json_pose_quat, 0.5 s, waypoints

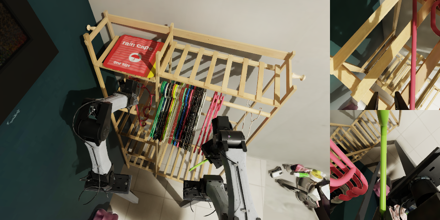R 114 -218 165, 6 3 -100, -81 -59 -7, 4. L 443 217 46, 51 25 -82, 43 -90 -1, 23. Camera -121 -35 921, 51 3 -86, 8 -100 1
{"right": {"position": [0.114, -0.218, 0.165], "rotation": [0.030, -0.890, 0.454, -0.020], "gripper": 0.004}, "left": {"position": [0.443, 0.217, 0.046], "rotation": [0.068, -0.932, -0.209, -0.288], "gripper": 0.023}}

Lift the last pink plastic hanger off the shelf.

{"right": {"position": [0.136, -0.267, 0.217], "rotation": [0.031, -0.930, 0.313, -0.191], "gripper": 0.000}, "left": {"position": [0.532, 0.204, 0.043], "rotation": [0.055, -0.907, -0.173, -0.381]}}
